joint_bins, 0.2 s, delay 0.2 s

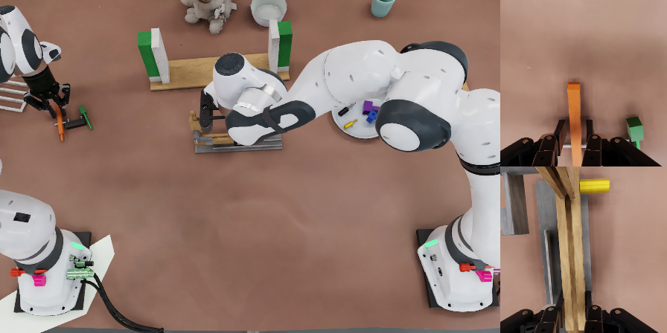R joints 54 40 4 -99 -5 138 -29, 345 35 20, -1 -1 -100, 100 1 -1, 24. L joints -15 22 21 -133 -14 137 5, 440 588 18, -25 -7 -97, 25 -97 0, 27. Camera -298 -1 1232, 41 1 -91, -1 -100 -1

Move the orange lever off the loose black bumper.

128 128 128 128 128 128 128 0 128 128 128 128 128 128 128 0
